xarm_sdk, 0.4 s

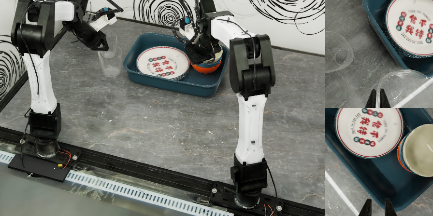R 384 -49 163, 35 32 -88, 77 -63 8, 16. L 405 285 120, 46 -37 -81, -52 -85 9, 6. Camera -765 -302 1089, 68 22 -70, 31 -95 0
right.set_servo_cartesian([383.9, -48.8, 162.8, 175.1, -27.6, 53.0])
right.set_gripper_position(157)
left.set_servo_cartesian([404.9, 284.9, 120.4, 173.3, -35.4, -27.8])
left.set_gripper_position(59)

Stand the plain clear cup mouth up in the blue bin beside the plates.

right.set_servo_cartesian([325.3, -49.6, 195.8, 173.5, -32.2, 67.1])
right.set_gripper_position(161)
left.set_servo_cartesian([394.2, 274.3, 184.8, 171.7, -35.8, -39.6])
left.set_gripper_position(15)
